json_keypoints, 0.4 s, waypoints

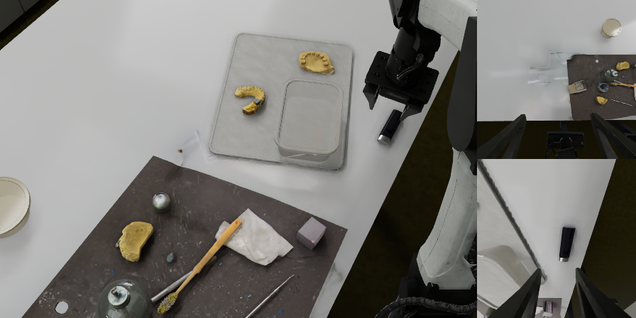R 190 -519 65, 0 0 -100, -99 -11 0, 49. L 270 271 314, 47 2 -88, 3 -100 0, 94. Camera 119 76 776, 28 -44 -85, -84 -53 0
{"right": {"points": [189.9, -518.5, 185.3, 224.8, -514.7, 65.4, 156.0, -522.6, 65.1]}, "left": {"points": [213.7, 268.6, 419.4, 272.4, 213.6, 313.7, 268.5, 327.5, 313.6]}}

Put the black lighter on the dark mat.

{"right": {"points": [184.5, -539.4, 188.8, 218.9, -537.8, 68.6, 148.7, -537.4, 69.0]}, "left": {"points": [213.7, 268.6, 419.4, 272.4, 213.5, 313.7, 268.4, 327.5, 313.7]}}
